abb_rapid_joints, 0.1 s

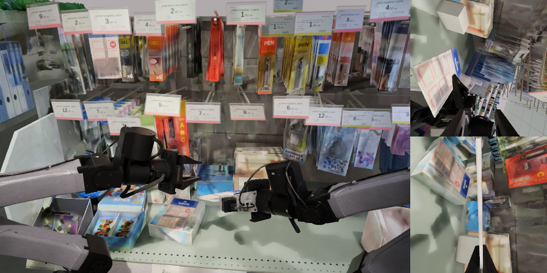R joints 58 61 26 14 14 -73, 216 -31 183, 68 65 -35, 39 9 92, 2. L joints -57 37 36 -14 -6 -107, 181 83 276, 63 -73 -27, 36 -4 93, 37. Camera -484 -8 642, 92 9 -38, 10 -99 0
T_ROB_R: MoveAbsJ [58.1,61.0,26.4,14.5,13.9,-73.3], vmax, fine, tool0;
T_ROB_R: g_MoveTo 2.4;
T_ROB_L: MoveAbsJ [-56.6,36.9,35.7,-14.3,-6.3,-106.7], vmax, fine, tool0;
T_ROB_L: g_MoveTo 36.6;

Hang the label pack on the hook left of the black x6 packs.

T_ROB_R: MoveAbsJ [58.6,60.0,26.2,18.9,13.9,-73.3], vmax, fine, tool0;
T_ROB_R: g_MoveTo 0.0;
T_ROB_L: MoveAbsJ [-56.7,36.6,35.6,-13.0,-6.8,-107.2], vmax, fine, tool0;
T_ROB_L: g_MoveTo 36.4;
